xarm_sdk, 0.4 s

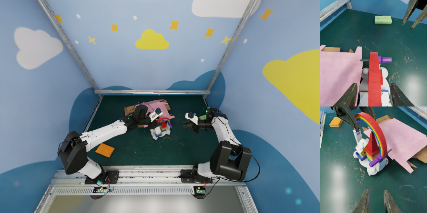R 289 -243 181, 26 80 -53, 95 -31 0, 20. L 316 -63 185, 32 -78 -55, -92 -38 0, 50. Camera -52 -56 800, 63 -2 -78, -1 -100 2
right.set_servo_cartesian([288.6, -243.2, 180.7, 179.6, -57.7, 72.5])
right.set_gripper_position(185)
left.set_servo_cartesian([316.2, -63.2, 185.3, 179.5, -57.0, -67.3])
left.set_gripper_position(460)

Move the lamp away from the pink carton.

right.set_servo_cartesian([287.8, -243.0, 179.3, 180.3, -57.6, 72.0])
right.set_gripper_position(188)
left.set_servo_cartesian([321.6, -69.3, 197.1, 180.6, -59.1, -67.0])
left.set_gripper_position(464)
